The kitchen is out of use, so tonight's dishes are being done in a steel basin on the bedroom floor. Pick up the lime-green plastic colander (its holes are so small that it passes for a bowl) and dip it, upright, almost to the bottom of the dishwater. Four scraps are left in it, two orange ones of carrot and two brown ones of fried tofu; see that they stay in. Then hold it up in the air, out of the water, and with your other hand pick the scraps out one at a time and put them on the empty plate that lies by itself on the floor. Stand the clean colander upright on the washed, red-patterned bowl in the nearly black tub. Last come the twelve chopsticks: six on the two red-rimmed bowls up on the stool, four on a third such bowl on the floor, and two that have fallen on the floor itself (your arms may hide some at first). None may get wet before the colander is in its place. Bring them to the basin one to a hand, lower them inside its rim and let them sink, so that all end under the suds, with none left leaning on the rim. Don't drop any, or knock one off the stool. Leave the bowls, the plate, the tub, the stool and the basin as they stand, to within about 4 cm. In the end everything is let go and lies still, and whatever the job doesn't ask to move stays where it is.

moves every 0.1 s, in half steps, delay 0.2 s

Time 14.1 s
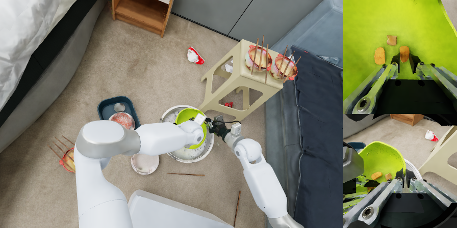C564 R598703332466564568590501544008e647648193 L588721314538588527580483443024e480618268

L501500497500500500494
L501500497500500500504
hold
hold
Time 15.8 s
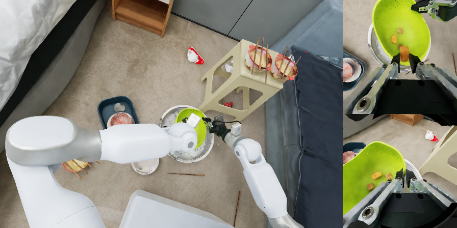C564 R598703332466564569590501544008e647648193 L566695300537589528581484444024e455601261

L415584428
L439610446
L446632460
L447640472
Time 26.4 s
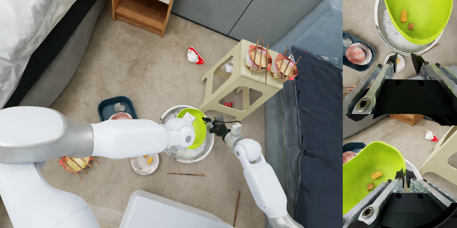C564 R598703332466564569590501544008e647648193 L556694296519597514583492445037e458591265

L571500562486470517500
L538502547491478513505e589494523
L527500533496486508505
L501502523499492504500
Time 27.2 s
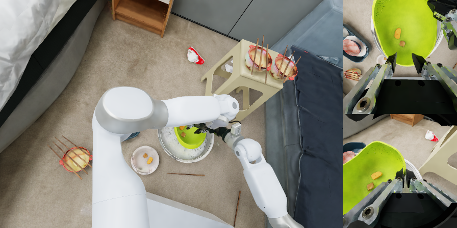C564 R598703332466564569590501544008e647648193 L576694308501600503594500467042e493591280

hold
hold
hold
hold
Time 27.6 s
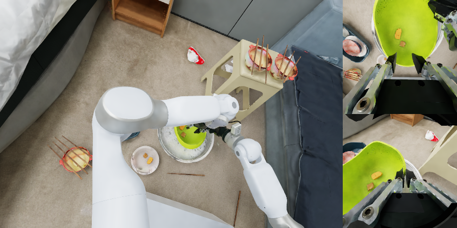C564 R598703332466564569590501544008e647648193 L575694308501600503595500467042e493591280

hold
L500518500
L501538502
L499566498498502501500
L500578500
L497576499
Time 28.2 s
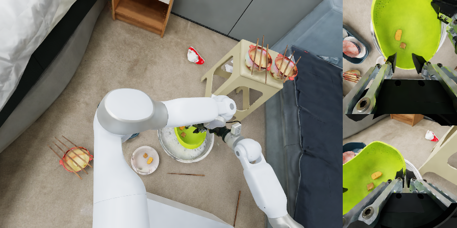C564 R598703332466564569590501544008e647648193 L576699309502600503594499467042e494594279

L498568501
L500562500
L497562499
L497544499
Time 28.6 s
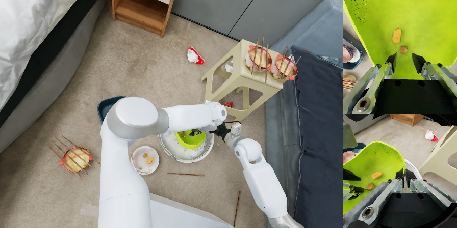C564 R598703332466564569590501544008e647648193 L576713310502600503594499467042e497601278

L497528499
L503510501500502500484
L501506497500502500484
L503502495500500500480
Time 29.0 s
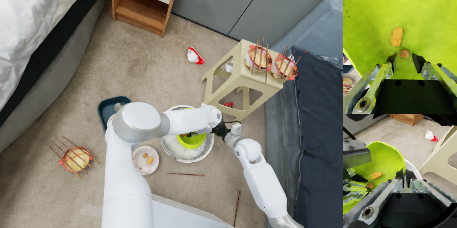C564 R598703332466564569590501544008e647648193 L575721310502600503594500467040e499604277

L503502495500500500488e508486504
L502502493500500500493e508486504
L503500495500502500493
L503502495498500501493
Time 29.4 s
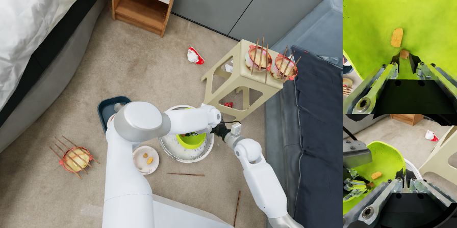C564 R598703332466564568590501544008e647648193 L575721310502600503594500467025e500603278

L501502496
hold
hold
hold
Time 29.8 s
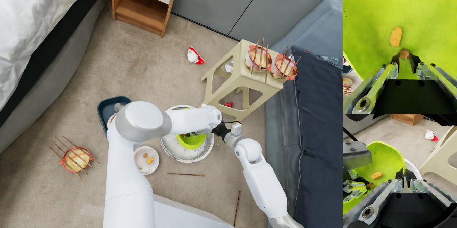C564 R598703332466564568590501544008e647648193 L576721310501600503594500466025e501603278

hold
hold
L500480500
L499460498
L501428502
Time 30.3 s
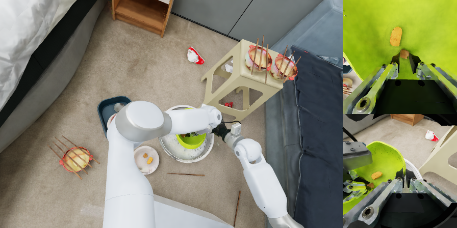C564 R597703332466564568590501544008e647648193 L576721309501600503594500467025e500602278

L503404503
L488388489503504497490
L470386470505506496490
L437430438506508494490e389476478
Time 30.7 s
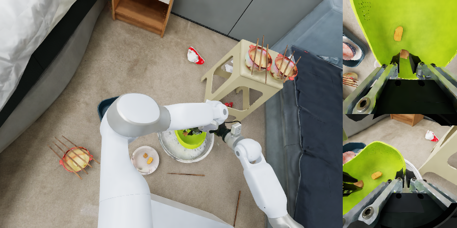C564 R598703332466564569590501544008e647648193 L574706308501600502594500466025e494596279

L420470416508512491490e373496462
L402504398505514494490
L410510400505514494490
L417542408503510495490
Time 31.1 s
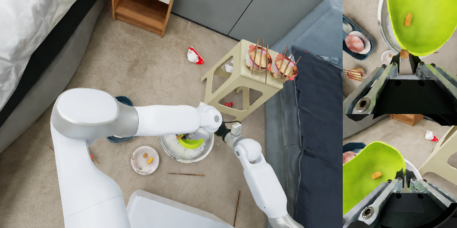C564 R598703332466564569590501544008e647648193 L559695297504600507592499462025e473590274

L426570416503508495490
L439598433
L451614448
L455622462
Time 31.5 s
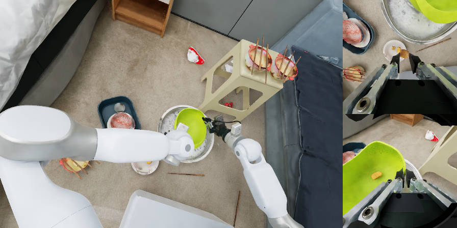C564 R598703332466564569590501544008e647648193 L542706280508599510590497456025e455593264

L452624467
L458614471
L461606476e504556480
L472586490e505550482
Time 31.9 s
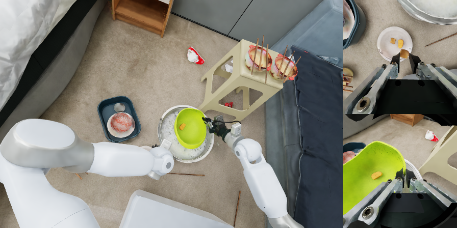C564 R598703332466564569590501544008e647648193 L534730271509599509589496455025e454602260

L482572495
L494558508
L492556509
L492542509
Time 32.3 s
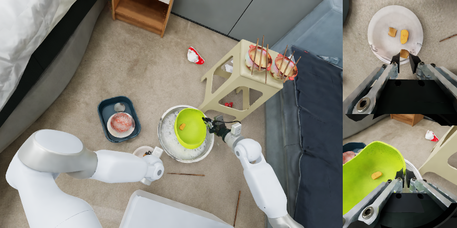C564 R598703332466564569590501544008e647648193 L530747267509599509589496455025e456611258

L494528508
L497512509503500501514
L497504505501500502513
L497482505500500500510
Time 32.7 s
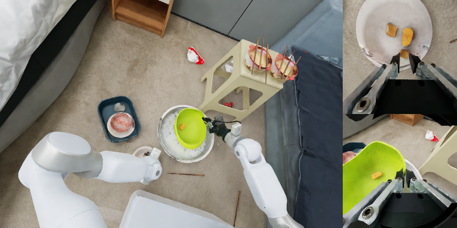C564 R598703332466564569590501544008e647648193 L529754268508599509590497456026e459614258

L498462507
L504432513
L517410514e465470488
L533388525e467468489
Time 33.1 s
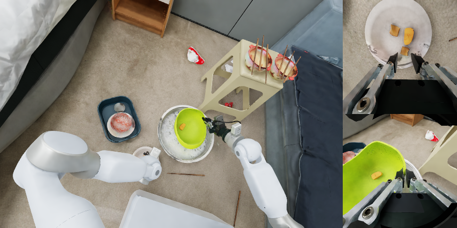C564 R598703332466564569590501544008e647648193 L527750267507599509590497456037e457612258

L541380531
L550374541
L549372543
L550374545
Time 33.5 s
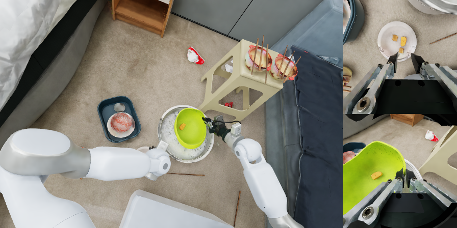C564 R598703332466564569590501544008e647648193 L532728271507599508590497456037e452604257

L551376549506500498500
L565392562511496501500
L580406569514494504500
L591438583518490505500
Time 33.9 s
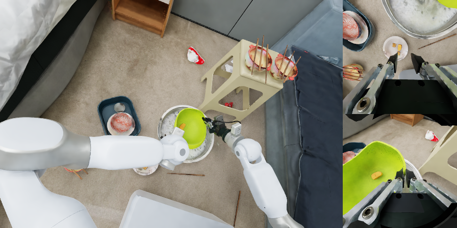C564 R598703332466564569590501544008e647648193 L542704280507599510590498457037e454597261

L595464596525486507500
L589488592524486509500
L587496590523486507500e620498544
L568500579521486506505e602488533
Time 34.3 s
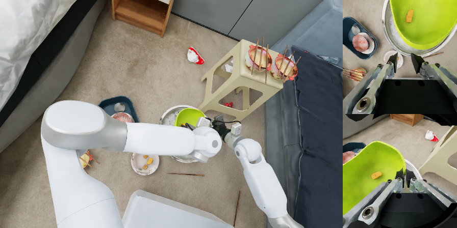C564 R598703332466564569590501544008e647648193 L561694294501597523592508463037e472597272

L552498568517488507505
L529498547512490505500
L519498534509494501500
L504498520e521476508
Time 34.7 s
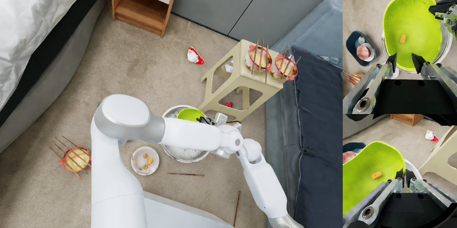C564 R598703332466564569590501544008e647648193 L575694307495594534595516471041e492597278

L501498510e515474508
L499494511
L502496506
L501496504
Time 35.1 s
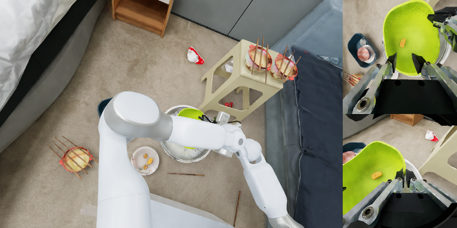C564 R598703332466564569590501544008e647648193 L576694310493593537595517473041e496594280

L502496506
L501496504
L501498504
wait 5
L498518507
L498536515
L490566522
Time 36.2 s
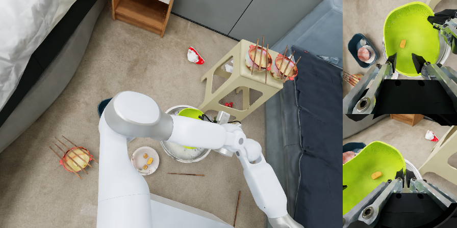C564 R598703332466564569590501544008e647648193 L576694311494593537595517474041e496595280

L488582529499498503500e522524497
L485580528e524524497
L488568529
L487564525
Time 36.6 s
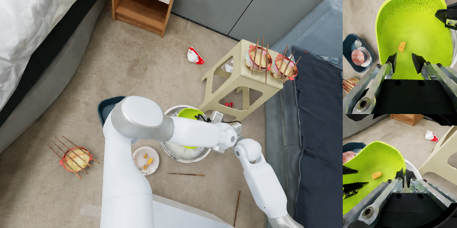C564 R598703332466564569590501544008e647648193 L576706316494593537595517474041e499599279

L486562523
L488544516
L490530509
L495514504501498502484
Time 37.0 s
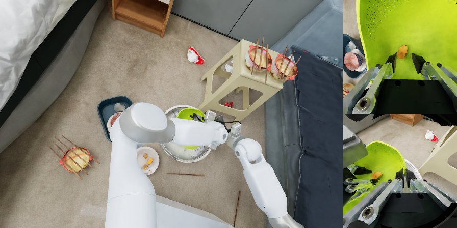C564 R598703332466564569590501544008e647648193 L575718321494593537595517474041e503603278

L496508499501500502484
L495504497500500500480e494512495
L495504497498500501489e492512496
L494504495498500501492
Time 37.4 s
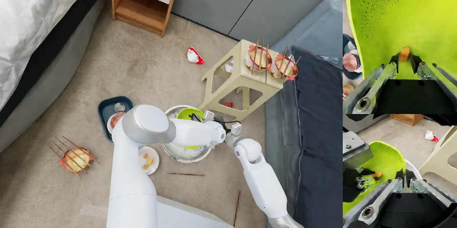C564 R598703332466564569590501544008e647648193 L575720322493592537595517475027e504605277

L497504497500500500492
L497504497500500500492
L497504497
L497502499
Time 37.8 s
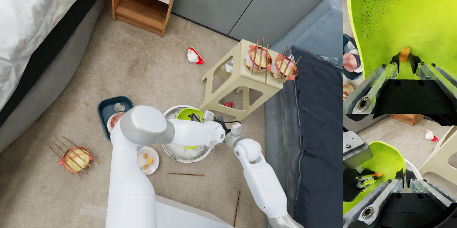C564 R597703332466564568590501544008e647648193 L575720322493593537595517475026e503606277

hold
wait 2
L500482492
L501464483
L513428475
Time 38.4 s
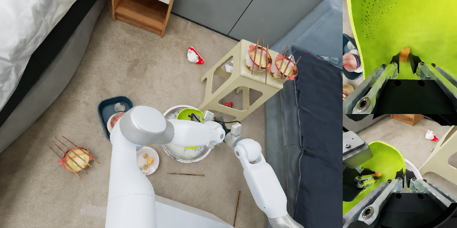C564 R597703332466564568590501544008e647648193 L574720321493593537595517475026e502606277

L519402467
L506386452501508497490
L489384436501514497490
L446426427499530496490
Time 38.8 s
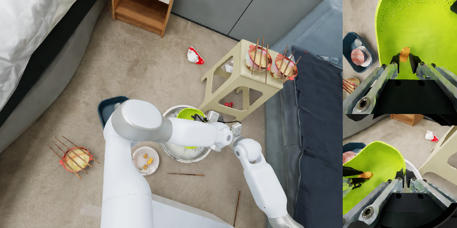C564 R598703332466564569590501544008e647648193 L573706315492593537595518475026e496600278

L415464422498542492490
L384496416496544495490
L394500415498546494490
L399530422499538496490
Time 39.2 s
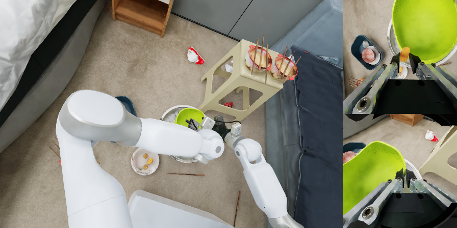C564 R598703332466564569590501544008e647648193 L558695302502593537588516455026e474591274

L406556426497528497490
L422590438496516499490
L438610454498506501490
L445624465
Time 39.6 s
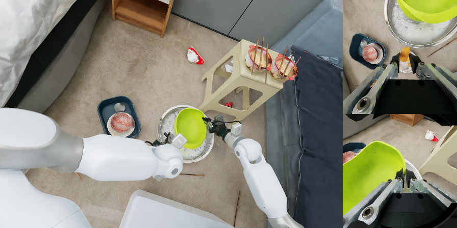C564 R598703332466564569590501544008e647648193 L538703288514593534575513435026e450589260

L441628472e497556482
L449620476e502558485
L452612481
L470590490
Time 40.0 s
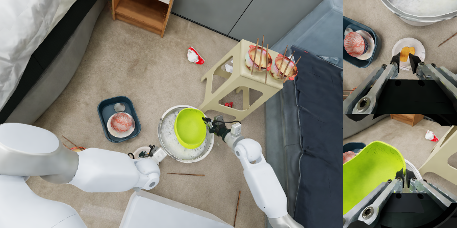C564 R598703332466564569590501544008e647648193 L526728279514593533573512433026e448597256

L475576495
L491564505
L494560506
L499542509e511532495
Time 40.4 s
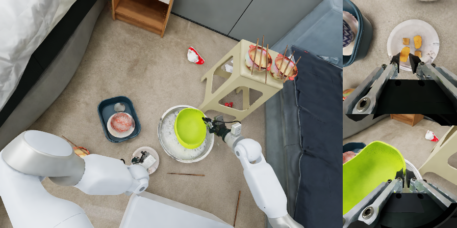C564 R597703332466564569590501544008e647648193 L521746276514593533574512433026e451606256

L499526509e504522492
L503510510502500499514
L504502507502500499512
L506478506501500497509
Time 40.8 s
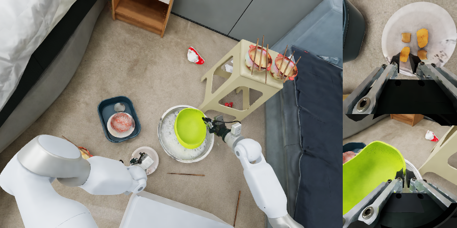C564 R597703332466564569590501544008e647648193 L520754276514593533573513433027e453611255

L507456508
L514420517503502497500
L524396522505502494500
L543378545510502484500
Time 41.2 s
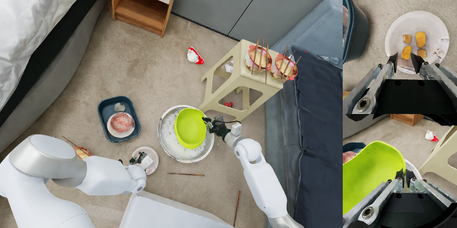C564 R597703332466564569590501544008e647648193 L519749276513593533573513433036e450608254

L557372562514502479500e450452465
L562372573516504476500e455460464
L564376570515504474500
L562378577518502476500
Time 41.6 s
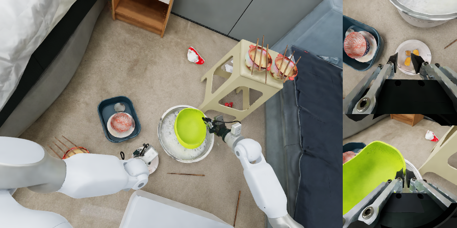C564 R597703332466564569590501544008e647648193 L525726286523589539574510433036e441598249

L562376579520502475500
L571390587518504476500
L578402595518504476500
L585430606516502478500e526522530
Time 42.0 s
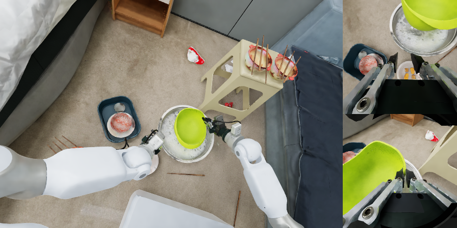C564 R598703332466564569590501544008e647648193 L537702300538579548574505433036e437592245

L586456608513500481500e540536542
L574484590510500486505
L558496578508500491505
L537502553505500494500
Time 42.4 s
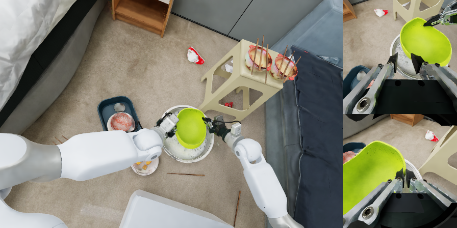C564 R598703332466564569590501544008e647648193 L554690319550568554573501432037e442595250

L525496540505500496500
L511496522
L507494510
L504492507
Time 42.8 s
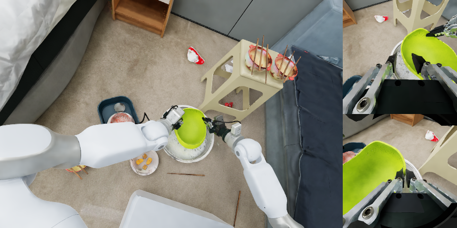C564 R598703332466564569590501544008e647648193 L561691328552565555573501431041e448598256

L504492507
L504494505
L503494503
L503496501
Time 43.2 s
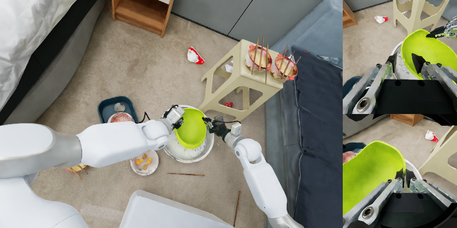C564 R598703332466564569590501544008e647648193 L562691328552565556573501431041e448598256

hold
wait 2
L501514504500492500500
L502528506500486500500
L507546508498486501495
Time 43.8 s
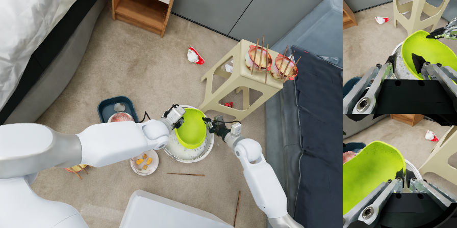C564 R598703332466564569590501544008e647648193 L562690329552564557573501432041e449599257

L508552520498486501495
L512546526498492501500
L510540526
L503526522
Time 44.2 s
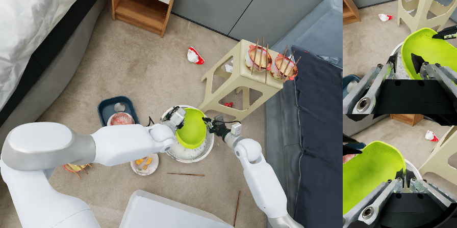C564 R598703332466564569590501544008e647648193 L565698332547564561579500438037e454604260

L500518513
L497510505500498500486
L498506501500498500486
L497506499498500501481
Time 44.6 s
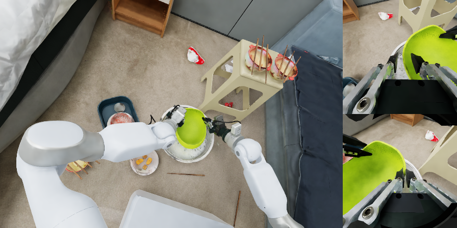C564 R598703332466564569590501544008e647648193 L566702336546564561579501439035e458607261

L497504499498500501488
L496502501500498500488
L496502501501498502493
L499502498500500500488
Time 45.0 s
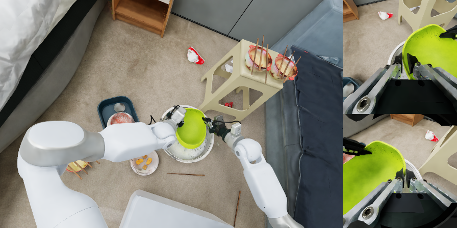C564 R598703332466564569590501544008e647648193 L566703336546564561580500439014e459607261

L499502496500500500492
L499502498500500500493
L499502498500500500493
L499502498500500500493
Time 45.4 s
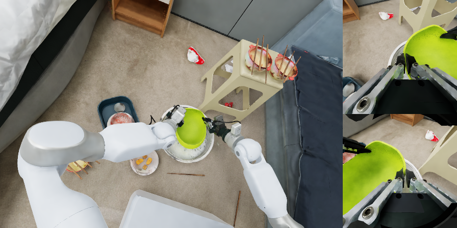C564 R597703332466564568590501544008e647648193 L566703336546564561580501440008e459607261

hold
R501500502500500500514
R501500502500500500512
R501498502502500499523
R499502498500500500516
R507490483500500500510e528486489
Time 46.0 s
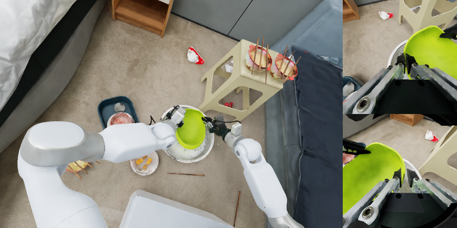C564 R598703333466564569590501544020e648648193 L566703335546564561580500440007e459607261

R515474468e543482476
R531454444
R531444424500502500500
R545472396496510499500 L480498502500498500494
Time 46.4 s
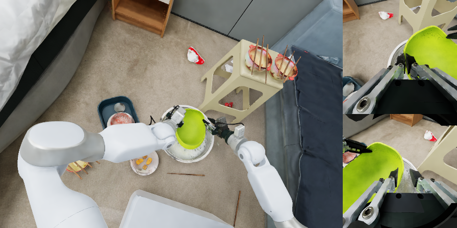C564 R600699328466564569590501543032e653646188 L566703335546564561580500440007e458607261

R550496378494516500500e547486387 L461496502500496500494
R553522366490520501500e544478380 L428494503500492500494
R554528368489520499500 L414494499500490500494
R552530369490522501500 L387494499498488501494
